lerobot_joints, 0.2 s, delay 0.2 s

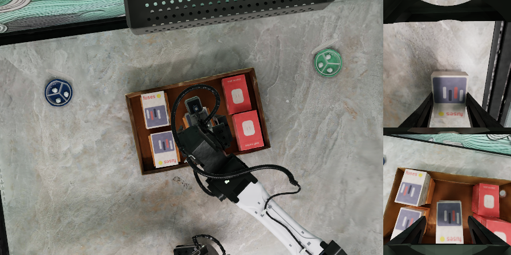R joints 39 126 110 -41 14 22, 461 10 121, 57 13 -81, 22 -98 -1, 77. L joints -60 85 44 -38 6 30, 120 61 31, 1 -23 -97, -100 0 -1, 57. Camera 406 35 1273, 4 -1 -100, -14 -99 0
{"right_j1.pos": 38.7, "right_j2.pos": 126.3, "right_j3.pos": 110.1, "right_j4.pos": -41.2, "right_j5.pos": 14.3, "right_j6.pos": 21.8, "right_grip.pos": 83, "left_j1.pos": -59.5, "left_j2.pos": 84.7, "left_j3.pos": 44.3, "left_j4.pos": -38.1, "left_j5.pos": 6.1, "left_j6.pos": 29.6, "left_grip.pos": 61}

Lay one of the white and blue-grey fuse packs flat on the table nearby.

{"right_j1.pos": 38.3, "right_j2.pos": 128.3, "right_j3.pos": 110.2, "right_j4.pos": -40.8, "right_j5.pos": 13.6, "right_j6.pos": 21.2, "right_grip.pos": 83, "left_j1.pos": -59.4, "left_j2.pos": 87.7, "left_j3.pos": 44.9, "left_j4.pos": -38.7, "left_j5.pos": 6.1, "left_j6.pos": 29.8, "left_grip.pos": 51}
